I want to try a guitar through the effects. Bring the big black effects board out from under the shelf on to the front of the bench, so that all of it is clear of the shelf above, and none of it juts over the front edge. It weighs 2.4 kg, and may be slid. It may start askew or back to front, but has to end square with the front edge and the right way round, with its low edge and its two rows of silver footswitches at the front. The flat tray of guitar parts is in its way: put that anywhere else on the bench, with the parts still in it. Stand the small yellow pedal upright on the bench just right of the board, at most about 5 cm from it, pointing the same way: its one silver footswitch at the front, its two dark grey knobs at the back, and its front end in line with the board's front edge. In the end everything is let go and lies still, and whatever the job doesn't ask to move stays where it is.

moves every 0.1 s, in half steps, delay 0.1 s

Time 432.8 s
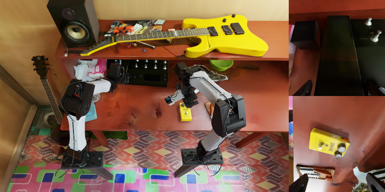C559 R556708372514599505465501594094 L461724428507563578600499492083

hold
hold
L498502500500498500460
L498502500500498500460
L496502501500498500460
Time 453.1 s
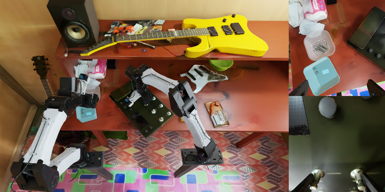C559 R497724381500600497439502579076 L431690365514580559598499479094

R522510513505576495490
R522510513505578495490
R520512512505578495490
R520512512505578495490
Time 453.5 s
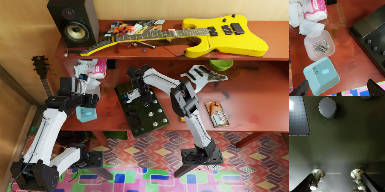C559 R498724381500600497466503594076 L431690365514580559598499479094

R518514512505576495490
R518514512506576497490
R515514510506576497490
R513514510506578497490
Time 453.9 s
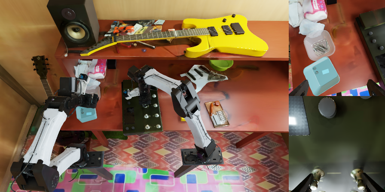C559 R500724380500600497497503600076 L431690365514580559598499479094

R511514511506578497490
R507516509506578497490
R505516507506578497490
R503516508508578497490
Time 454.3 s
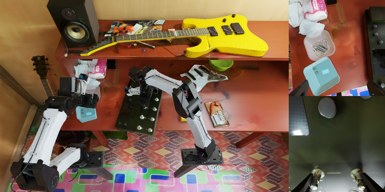C559 R501723378500600496528503596077 L431690365514580559598499479094

R501516506508576497490
R499516506508576497490
R495516507508576497490
R495518509510576497490
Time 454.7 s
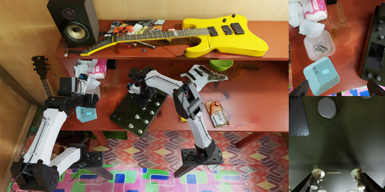C559 R502723376501600496556503583077 L431690365514580559598499479094

R497518508510576497490
R499518510510576497490
R502518512510578497490
R504518514512578496490
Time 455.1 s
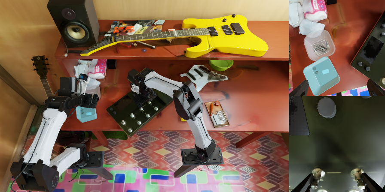C559 R501723374500600495578503562076 L431690365514580559598499479094

R506520513511578494490
R510520515511576494490
R513520519511572494490
R515520522513566494490
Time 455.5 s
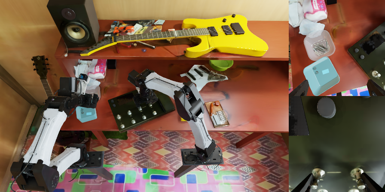C559 R502723372499600494594503535076 L431690365514580559598499479094

R517520524513560494490
R518524526513552494490
R518530528513546494490
R516532530513536492490
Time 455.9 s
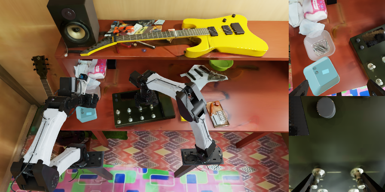C559 R503723370498600494599503513076 L431690365514580559598499479094

R514536532513530492490
R512536533513524492490
R514534530511520492490
R514534528511516492490
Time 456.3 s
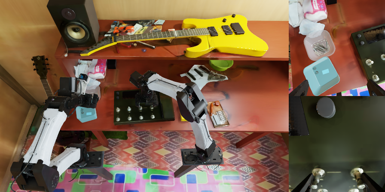C559 R503723370497600495600503505076 L431690365514580559598499479094

R514532528511516492490
R514532528511514492490
R514532528511514491490
R514530526509512493490
